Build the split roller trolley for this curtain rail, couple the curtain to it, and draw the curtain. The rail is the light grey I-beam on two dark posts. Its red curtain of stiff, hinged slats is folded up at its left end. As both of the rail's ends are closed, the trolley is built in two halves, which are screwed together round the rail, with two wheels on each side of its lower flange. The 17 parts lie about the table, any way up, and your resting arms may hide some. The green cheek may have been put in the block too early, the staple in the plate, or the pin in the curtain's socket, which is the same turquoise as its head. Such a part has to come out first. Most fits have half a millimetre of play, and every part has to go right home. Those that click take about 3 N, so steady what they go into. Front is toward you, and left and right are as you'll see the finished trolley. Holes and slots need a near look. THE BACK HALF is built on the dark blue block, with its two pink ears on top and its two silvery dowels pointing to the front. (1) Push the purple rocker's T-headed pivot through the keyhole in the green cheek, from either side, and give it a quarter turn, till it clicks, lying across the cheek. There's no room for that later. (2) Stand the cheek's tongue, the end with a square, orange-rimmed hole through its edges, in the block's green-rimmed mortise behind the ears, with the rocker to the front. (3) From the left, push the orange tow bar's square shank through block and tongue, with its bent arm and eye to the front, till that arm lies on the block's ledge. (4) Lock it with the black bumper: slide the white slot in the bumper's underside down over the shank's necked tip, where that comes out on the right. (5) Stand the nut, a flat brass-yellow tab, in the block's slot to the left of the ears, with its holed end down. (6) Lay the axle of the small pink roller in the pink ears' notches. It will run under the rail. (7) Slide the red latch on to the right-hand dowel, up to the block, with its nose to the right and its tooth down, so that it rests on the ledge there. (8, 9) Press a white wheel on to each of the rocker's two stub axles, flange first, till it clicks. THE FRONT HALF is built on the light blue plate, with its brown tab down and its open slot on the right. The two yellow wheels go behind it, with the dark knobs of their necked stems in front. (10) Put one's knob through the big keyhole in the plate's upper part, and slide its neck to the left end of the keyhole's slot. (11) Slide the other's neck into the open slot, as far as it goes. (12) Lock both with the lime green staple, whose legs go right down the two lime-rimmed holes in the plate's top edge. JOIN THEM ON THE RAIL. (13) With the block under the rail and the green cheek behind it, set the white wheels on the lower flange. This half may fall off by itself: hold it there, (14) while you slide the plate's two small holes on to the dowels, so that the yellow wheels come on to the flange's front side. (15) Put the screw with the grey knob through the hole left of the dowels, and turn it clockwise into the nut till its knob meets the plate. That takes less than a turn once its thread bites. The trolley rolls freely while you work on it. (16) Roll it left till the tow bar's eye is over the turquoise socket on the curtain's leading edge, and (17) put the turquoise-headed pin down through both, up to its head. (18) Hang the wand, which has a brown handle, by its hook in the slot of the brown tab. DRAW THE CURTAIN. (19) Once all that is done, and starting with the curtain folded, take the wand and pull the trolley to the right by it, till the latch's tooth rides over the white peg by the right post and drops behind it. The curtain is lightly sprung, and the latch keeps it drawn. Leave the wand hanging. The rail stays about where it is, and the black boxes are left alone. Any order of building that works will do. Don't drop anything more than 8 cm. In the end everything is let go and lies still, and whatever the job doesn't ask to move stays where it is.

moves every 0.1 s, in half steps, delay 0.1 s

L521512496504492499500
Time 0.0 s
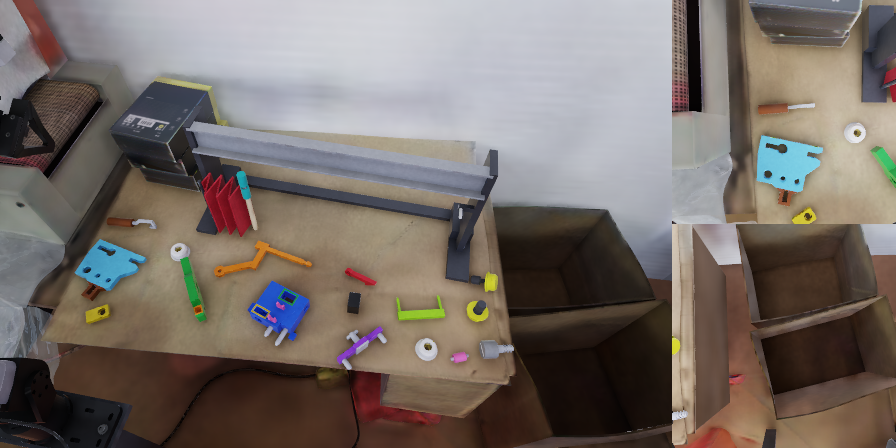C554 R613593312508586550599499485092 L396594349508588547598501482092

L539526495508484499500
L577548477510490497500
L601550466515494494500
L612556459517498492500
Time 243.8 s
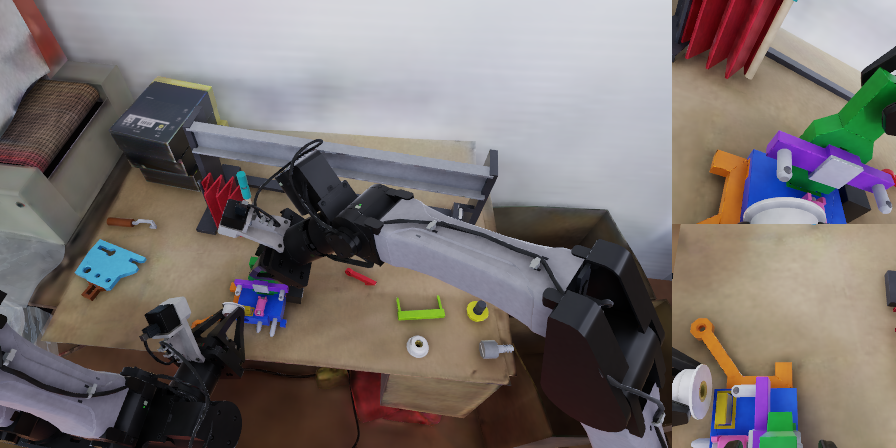C554 R469641330430570510513499599013 L459653316525518595586451486029

R502502498500498500487
R502502498500498500487
R502502498500498500487
R527552479488500482490
R551600460476500465490
R558624453471502458490
R565646446466502451490
R563644447467502454490
R563644447467500454490
R563642447467500454490
R563642447467500454490
R563642447467502454490
R563644447467502454490
R563644447467502454490
R563642447467500454490
R563642447467500454490 L507494507502500498490
R563642445467500454490 L514490516503502494490
R563642447467502454490 L510492519502500496490
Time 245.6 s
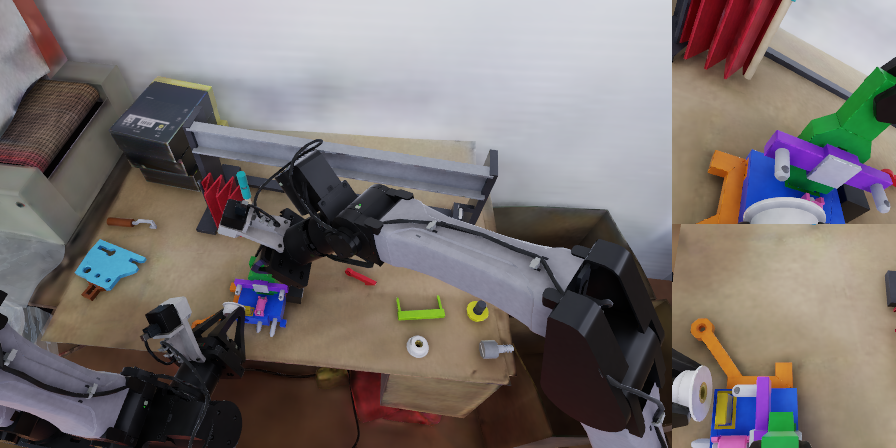C554 R469641330430570510513499599013 L460653317525517595586450486029

R563642447467502454490 L502498520
R563642447467500454490 L494504513502500500490
R563642447467500454490 L491508511501500504490
R563642445467500454490 L491508507
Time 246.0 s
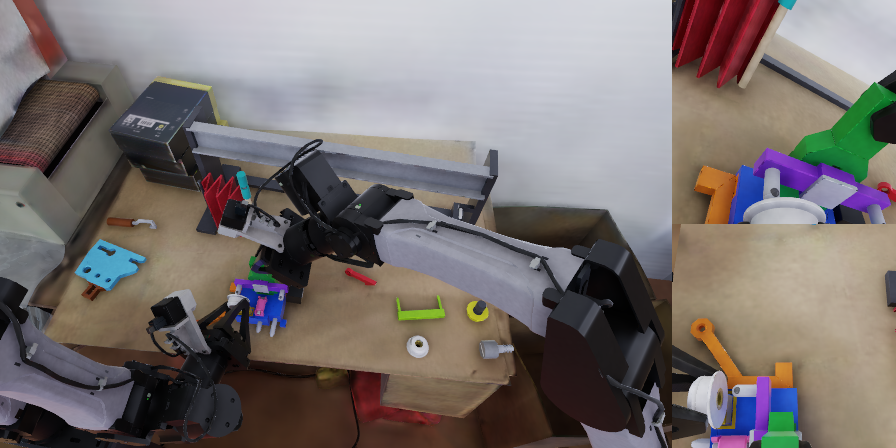C554 R469641330430570510513499599013 L461653319524515596586451486029

R563642447467502454490 L491504505
R563644447467502454490 L492504503
R563642447467500454490 L492506503
R563642447467500454490 L492506503
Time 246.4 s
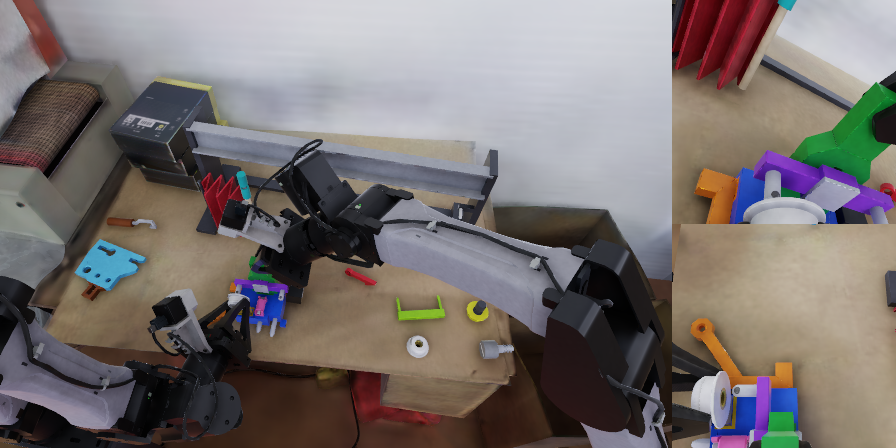C554 R469641330430570510513499599013 L461653320524515596586451486029

R563642445467500454490 L492506503
R563644447467502454490 L492506503
R563642447467502454490 L496502501
R563642447467500454490
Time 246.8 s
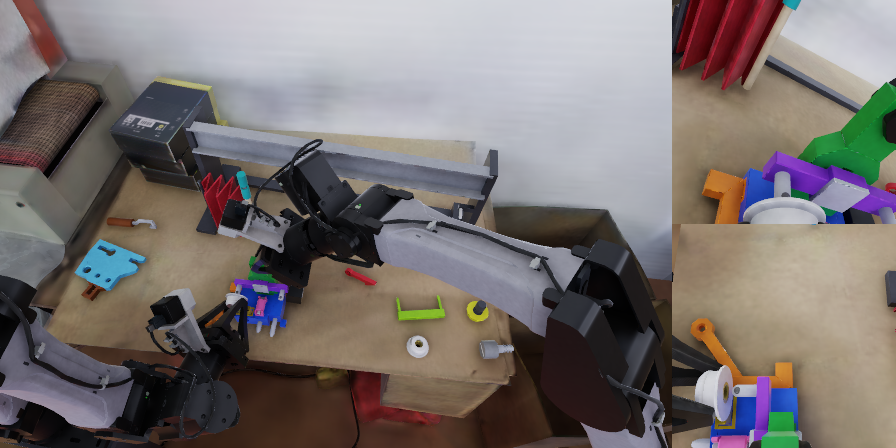C554 R469641330430570510513499599013 L460653320524516596586452486029

R563642445467500454490
R563642445467500454490
R563642447467500454490 L503498504
R563642447467502454490 L507496509500502498490
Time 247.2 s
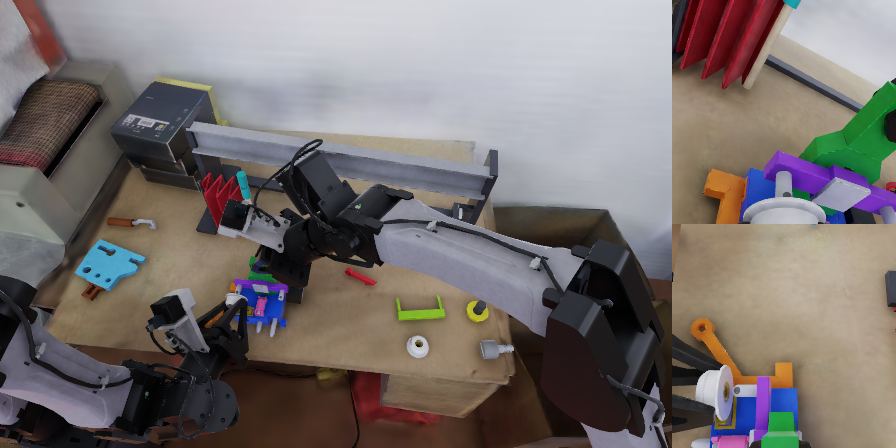C554 R469641330430570510513499599013 L460653320525516596586451486029

R563642447467502454490 L504498515
R563642447467502454490 L500502516500500502490
R563642447467500454490 L503500510
R563642445467500454490 L503500504
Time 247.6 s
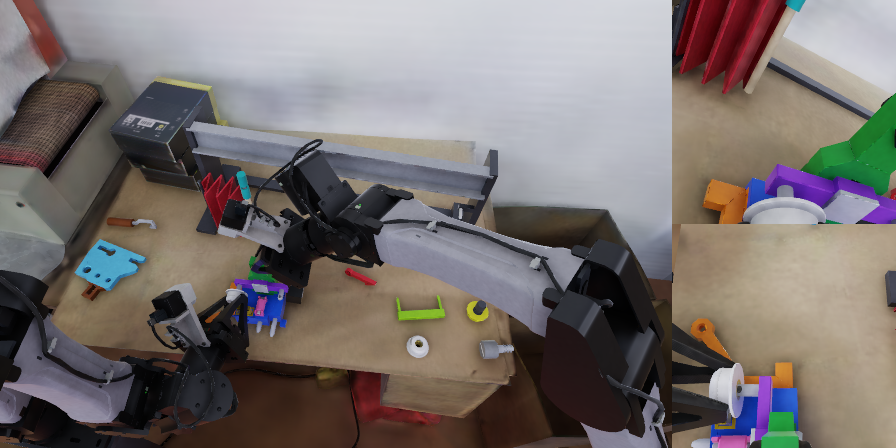C554 R469641330430570510513499599013 L460653322524516596587452486029

R563642445467500454490
R563642447467500454490 L502500498
R563642447467500454490
R563642447467502454490
R563642447467502454490
R563642447467502454490
R563642447467500454490
R563642445467500454490
R563642447467500454490
R563642447467502454490
R563642447467502454490 L505496505500502498490
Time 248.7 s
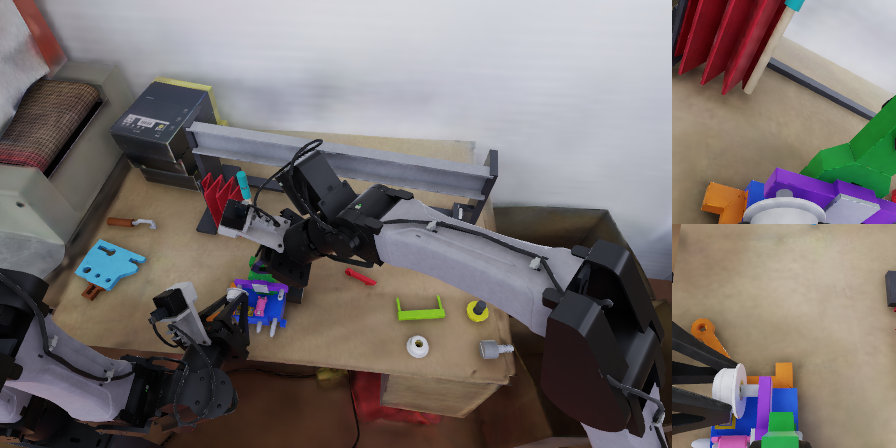C554 R469641330430570510513499599014 L460653323524516596587452486029

R563642447467500454490 L509494511
R563642447467500454490 L508492517
R563642447467500454490 L504492521502500498490
R563642447467502454490 L498490520502496496490
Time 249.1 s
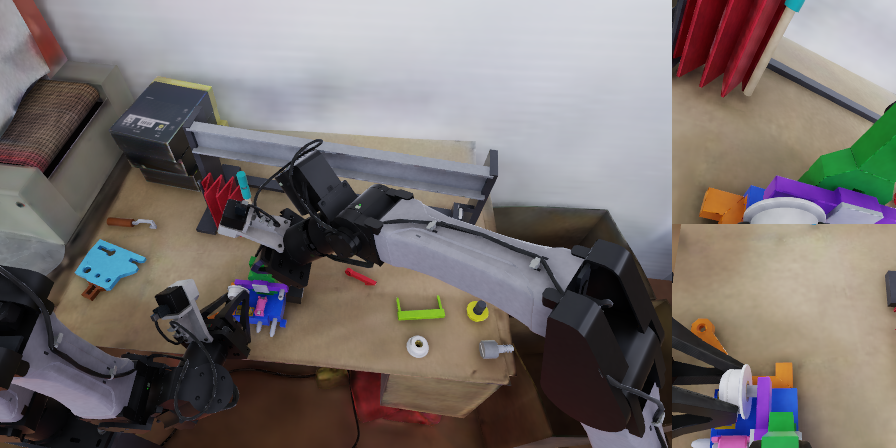C554 R469641330430570510513499599014 L460653325524516596587453487029

R563642447467502454490 L490488517504492497490
R563642447467500454490 L486486518505492495490
R563642445467500454490 L483486520505490495490
R563642445467500454490 L484486518505490495490
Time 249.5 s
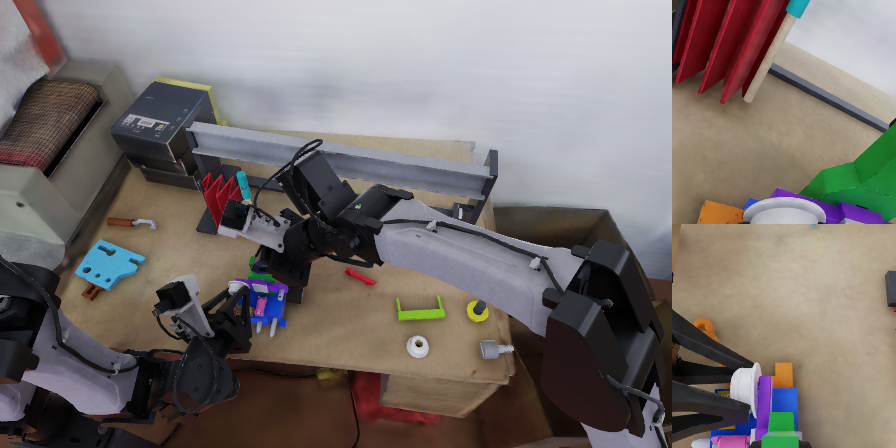C554 R469641330430570510513499599014 L460653326523516596587453487029

R563642445467500454490 L484486516505490495490
R563642445467500454490 L484486516505490495490
R563644445467500454490 L484486516505490495490
R563642445467500454490 L484486516505490495490
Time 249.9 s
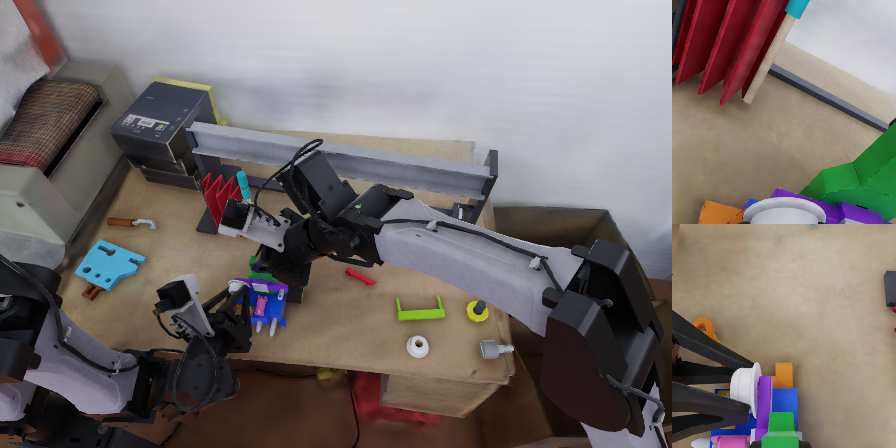C554 R469641330430570510513499599014 L460653326523516596587453487029

R563642445467500454490 L484488516505490495490
R563642445467500454490 L484486516505490495490
R563644445467500454490 L484486514505490493490
R531572474483500476490 L491494507502494496490
